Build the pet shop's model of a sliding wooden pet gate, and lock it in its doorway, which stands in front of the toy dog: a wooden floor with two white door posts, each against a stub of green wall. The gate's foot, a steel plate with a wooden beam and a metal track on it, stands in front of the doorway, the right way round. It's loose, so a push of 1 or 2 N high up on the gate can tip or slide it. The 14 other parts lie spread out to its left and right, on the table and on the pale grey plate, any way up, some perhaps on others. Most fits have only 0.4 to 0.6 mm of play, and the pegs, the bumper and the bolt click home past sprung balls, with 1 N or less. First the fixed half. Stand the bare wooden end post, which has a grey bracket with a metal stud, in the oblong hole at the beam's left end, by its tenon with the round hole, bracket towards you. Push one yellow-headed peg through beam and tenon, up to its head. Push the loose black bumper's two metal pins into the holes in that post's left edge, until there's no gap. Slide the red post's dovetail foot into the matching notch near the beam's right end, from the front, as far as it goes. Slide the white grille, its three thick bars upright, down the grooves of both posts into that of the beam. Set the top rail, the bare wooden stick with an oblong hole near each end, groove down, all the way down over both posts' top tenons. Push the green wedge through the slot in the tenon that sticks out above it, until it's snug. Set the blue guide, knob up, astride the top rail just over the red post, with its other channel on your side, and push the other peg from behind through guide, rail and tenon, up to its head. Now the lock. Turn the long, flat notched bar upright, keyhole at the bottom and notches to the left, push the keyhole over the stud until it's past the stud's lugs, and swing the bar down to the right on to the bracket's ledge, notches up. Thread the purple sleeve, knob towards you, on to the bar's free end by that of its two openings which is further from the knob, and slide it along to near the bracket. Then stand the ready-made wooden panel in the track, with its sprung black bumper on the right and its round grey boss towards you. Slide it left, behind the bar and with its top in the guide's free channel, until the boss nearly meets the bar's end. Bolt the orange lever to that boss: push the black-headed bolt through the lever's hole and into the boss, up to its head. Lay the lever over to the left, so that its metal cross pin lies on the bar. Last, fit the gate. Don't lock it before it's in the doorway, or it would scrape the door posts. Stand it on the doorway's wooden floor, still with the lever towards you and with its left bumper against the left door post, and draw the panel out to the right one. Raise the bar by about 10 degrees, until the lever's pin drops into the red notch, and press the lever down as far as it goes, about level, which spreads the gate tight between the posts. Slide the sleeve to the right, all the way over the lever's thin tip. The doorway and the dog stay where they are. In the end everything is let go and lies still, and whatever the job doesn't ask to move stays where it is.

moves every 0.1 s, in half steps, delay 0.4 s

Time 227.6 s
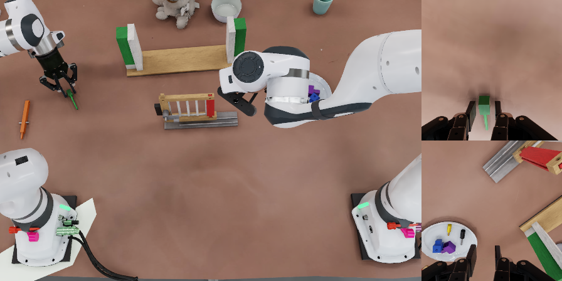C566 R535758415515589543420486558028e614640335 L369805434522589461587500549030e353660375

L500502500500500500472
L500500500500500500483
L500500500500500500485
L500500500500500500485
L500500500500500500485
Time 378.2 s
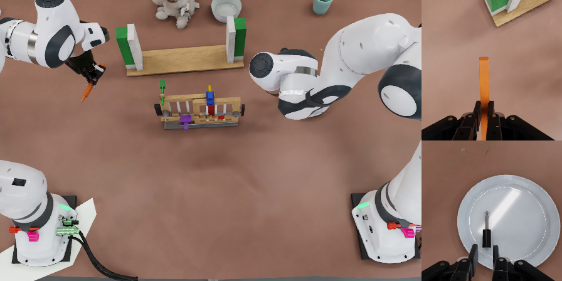C566 R564794429538587532564500423024e600649354 L402767423501600500594499466012e371638326

L515496501
L514494503
L513496502
L508498502
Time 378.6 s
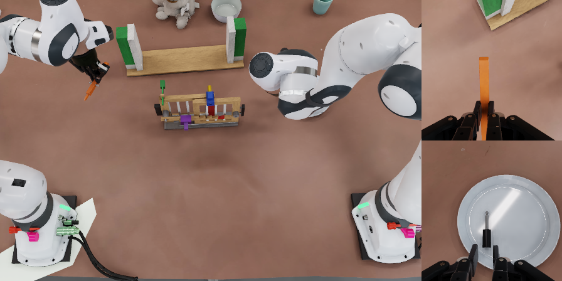C566 R564794429538587532564500423024e600649354 L406766424501600500593499464012e372638326

L504502500
hold
hold
hold
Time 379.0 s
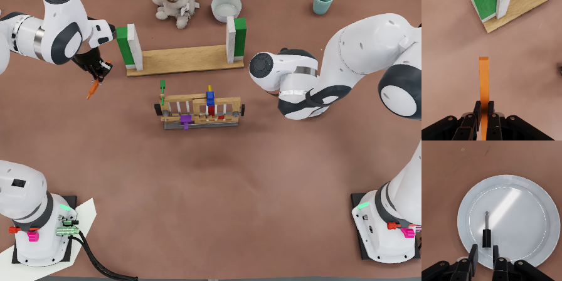C566 R564794429538587532564500423024e600649354 L408765424501600500593499463012e372638326

hold
R507516508
R513528513
R516534517501500498500
R512524513
R507514508
R505512507
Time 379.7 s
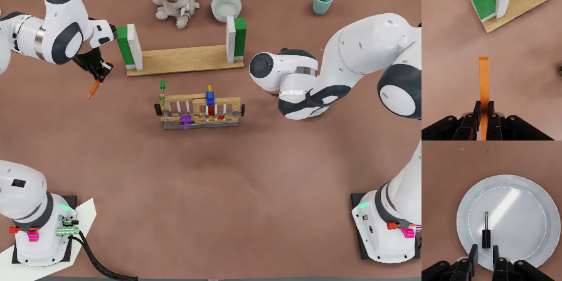C566 R566797430539587532564500423024e600650355 L408765424501600500593499463012e372638327

R507514508
R505514507
R506512505
R504510504
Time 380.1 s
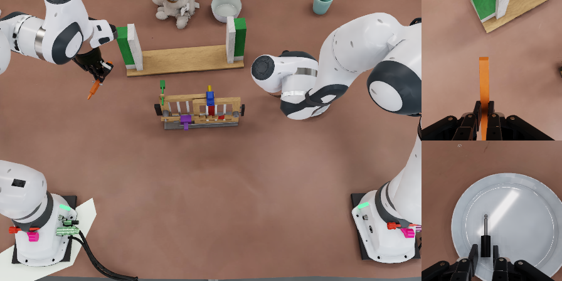C566 R568801432539586532564499423024e597653358 L408765424501600500593499463012e372638327

R504508504
R503504504
hold
hold
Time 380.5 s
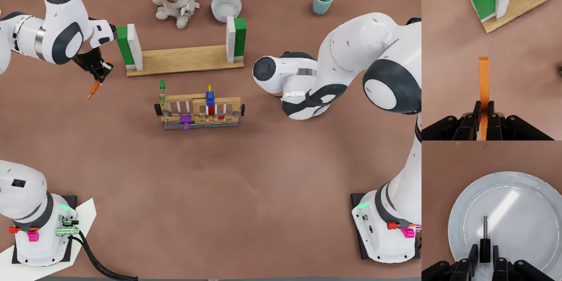C566 R569804433539586532564499423024e596654359 L408765424501600500593499463012e372638327

hold
R500498500502500501477
R500498500502500501477
R501500498500500500479
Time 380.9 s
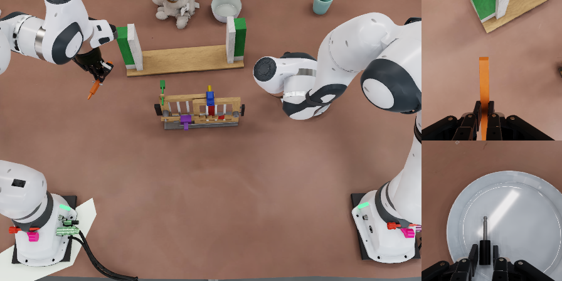C566 R569804433539586532564499423024e596654360 L408765424501600500593499463012e372638327

R500500500500500500485
R500500500500500500485
R500500500500500500485
hold
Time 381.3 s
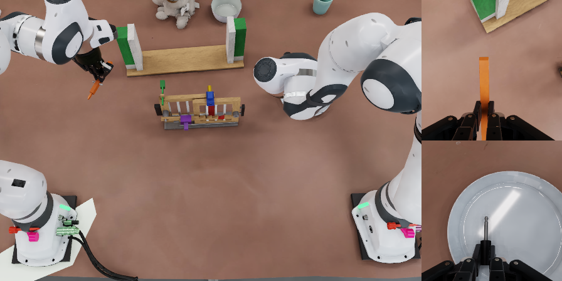C566 R569804433539586533564500423015e596654360 L408765424501600500593499463012e372638327

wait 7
R500486500
R502472501
R505454487500498496490
R505450469497496492490
R505462446495494488490
R507474437493492487490
R507482432494490486490 L528504494496488498490
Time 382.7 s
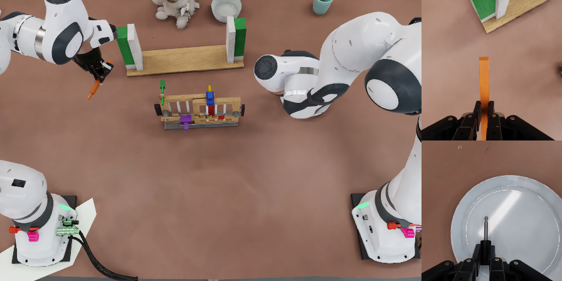C566 R569799433539586533565500424015e598652357 L408765424501600500593499463012e372638327

R505480433494488486490 L557508489495476497490
R499476435493486483490 L575506484495472497490
R497478436490486479490 L570502486495470497490
R490480436490484475490 L561492486493470496490
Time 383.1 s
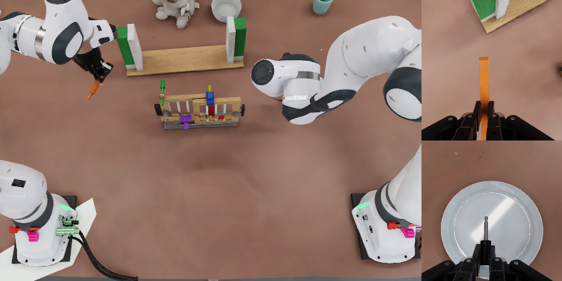C566 R570793421545583532569491428015e602647350 L410765424501600500594498467012e373638328

R484480438488482474490 L565488486493472496490
R480484443488480474490 L564478488495472497490
R477486448489482472490 L564474485495474497490
R472488454489482472490 L560472483495476497490
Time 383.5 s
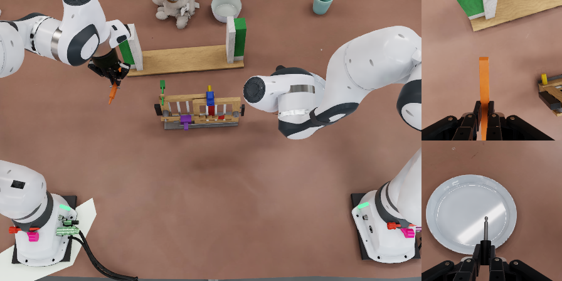C566 R570789408553578533574476438015e602645345 L424766420505600496599495488012e375639330

R469488455488480471490 L561474481495478497490
R465490462488480471490 L559476481496480498490
R464492464489480472490 L559476481496482498490
R456494467489482472490 L558474478496484498490
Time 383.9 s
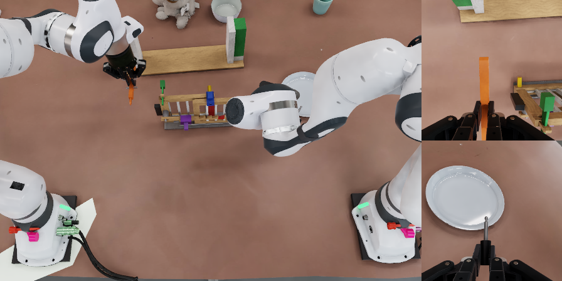C566 R565786396563570535576456452015e597647342 L438761417508599494599492508012e377639331

R455494470489482472490 L559476476496486498490
R448496474488480471490 L559476476496486498490
R443498476488480471490 L561476477496484500490
R437500479489480472490 L562480480496482500490
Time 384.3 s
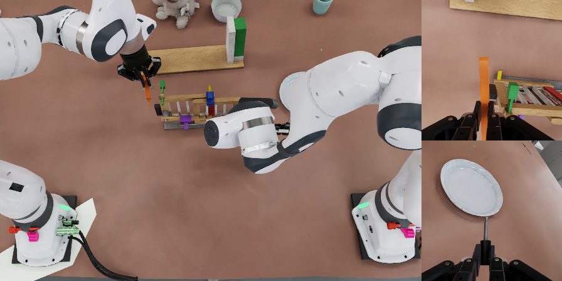C566 R558784388570560540571438468015e588652342 L451756413511599493597491522012e378639331

R432500484490482475490 L561484481496480498490
R431506490491484478490 L563494482496476498490
R433506495492486480490 L564500483496474498490
R430510501495488484490 L567506482495474497490
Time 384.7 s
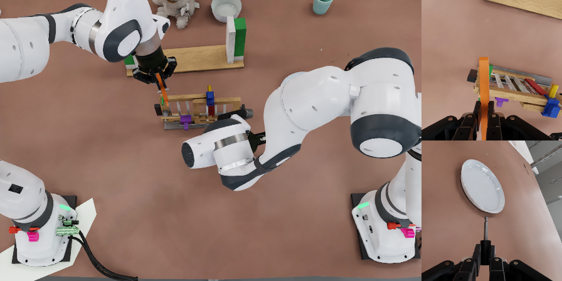C566 R547783382574549546561422485015e576661341 L464752408513599491594491534012e380640332

R430510501495490484490 L564508483495472497490
R429510502495490484490 L559508476496472496490
R430512505495490484490 L557506466497476496490
R458506503497494492490 L553506457496478498490
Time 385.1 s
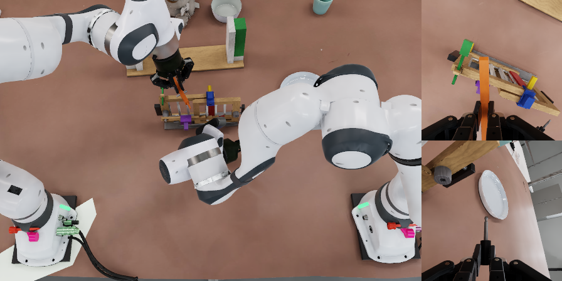C566 R535785381575542551551414495015e567671340 L476751405516598491587490549012e383640335

R486500502 L551506456496478498490
R503496504 L553506462496478498490
L554506464496476498490
R502504501 L559506472496474498490
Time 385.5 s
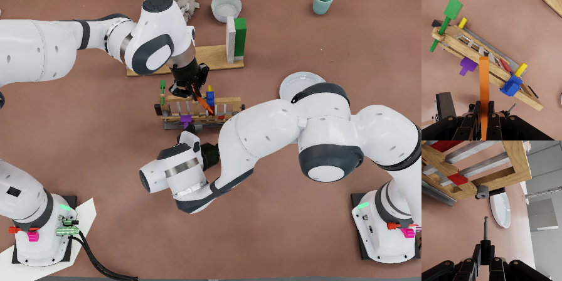C566 R521787381575536555541409502015e558684338 L489753397521597491574490567012e387642338

L563508478497472496490
L564512488497472496490
L565516495496472498490
L562524507496472498490
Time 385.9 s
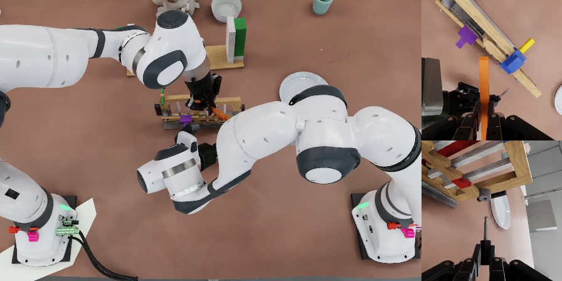C566 R521787381575536555542409503015e558685338 L501754389524597492560492579012e390643340

L560532515496474498490
L551540523497476496490
L549542527496478498490
L545544530496478498490
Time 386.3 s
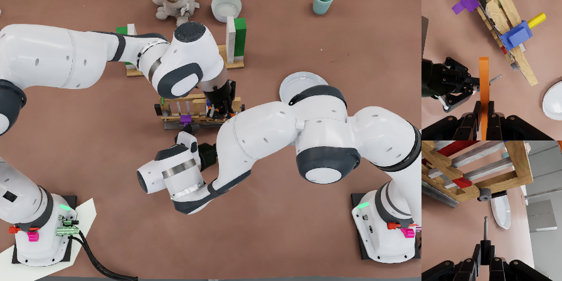C566 R521787381575536555542409502015e558686338 L514758387528596494542493591012e397647346

L546542528498478499490
L528524516501488498490
L518524513499486497490
L512524517496480498490
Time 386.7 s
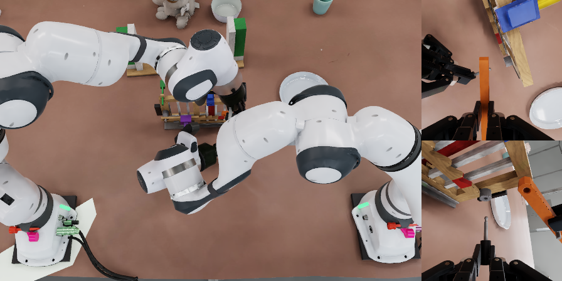C566 R521787381575536555542409502015e558686338 L524767391531595496525496597012e405653353

L516536517498480499490
L516522508500490500490
L509512509501490498490
L505510512498488499490
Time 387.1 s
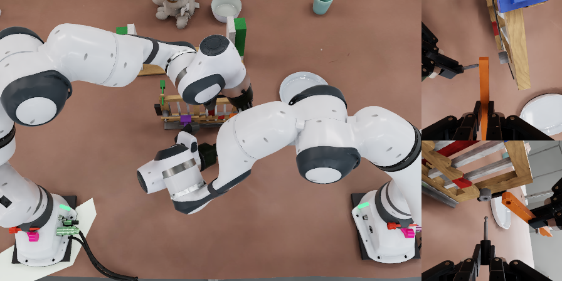C566 R521787381575536555542409502015e558686338 L529773395532595498512498599012e410658356

L504518509498490499490
L509514505498492499490
L505508507501492498490e517504484
L504510509501492498490e517502479
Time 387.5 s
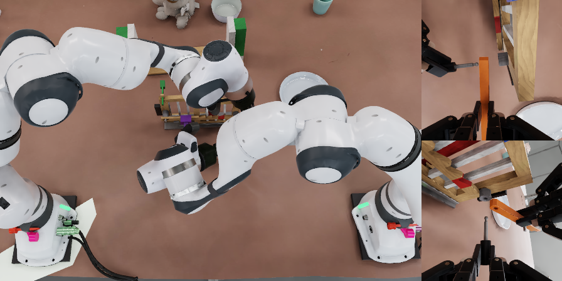C566 R521787381575536555542409502015e558686338 L531777397533594500503499600012e413661357

L507512504498492499490
L503508504498494499490
L500502509
hold
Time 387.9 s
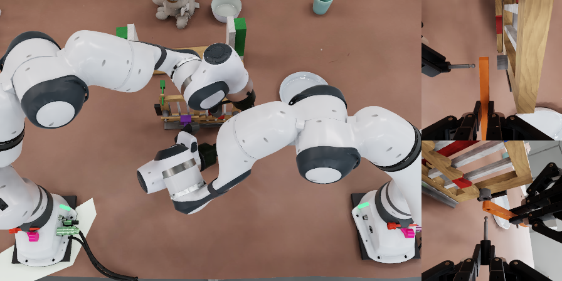C566 R521787381575536555542409502015e558686338 L533780397534594501497500600012e416663357

hold
hold
hold
R499500506 L498498508
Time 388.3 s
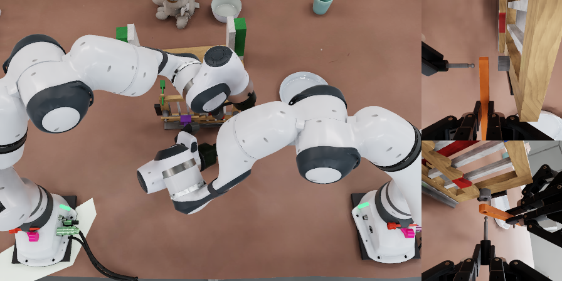C566 R521787381575536555542409502015e558686338 L533782398534594501494501600012e417663355

R499500511 L496496512
R498502513 L496498512502500501490
R496502512 L498498508e506498488
R495504513498500499490 L498498508503500499490e507498486
R496504512 L499496506
R498504508 L497498505
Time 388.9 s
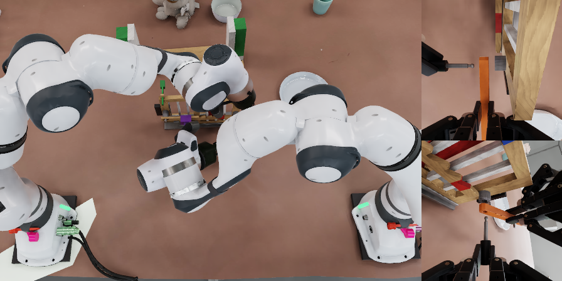C566 R521787383576536555542409502015e558686339 L533781400535594502494500600012e417663355

L496500503
hold
hold
hold
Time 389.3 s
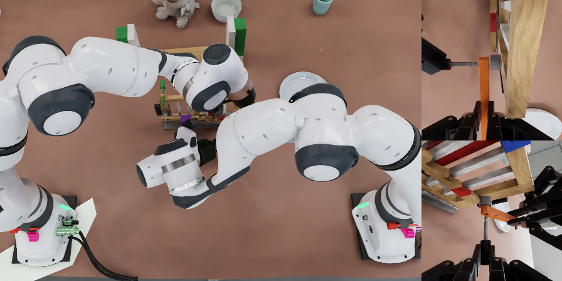C566 R521787385576536554542409503015e558686339 L533781401535594503494499600012e418663354

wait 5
R498498499
R497498501
hold
hold
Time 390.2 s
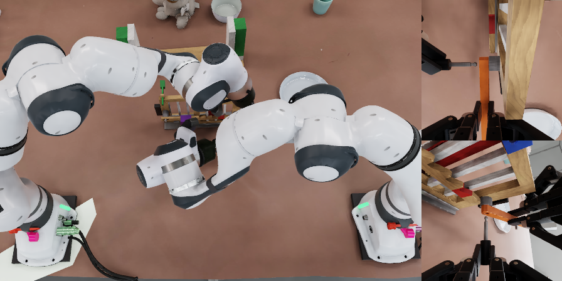C566 R520787385576536554542409503015e558687339 L533781401535594503494499600012e418663354

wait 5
R499498502
R499498506
R498498508
R500500509
R500502509
R500502509
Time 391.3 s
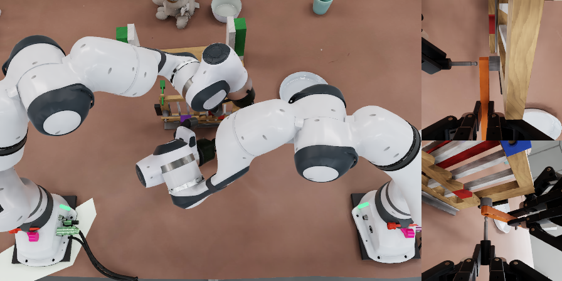C566 R520787385576536554542409503015e557687339 L533781401535594503494499600012e418663354

R499502506
R500500504
R500502504
R500502504
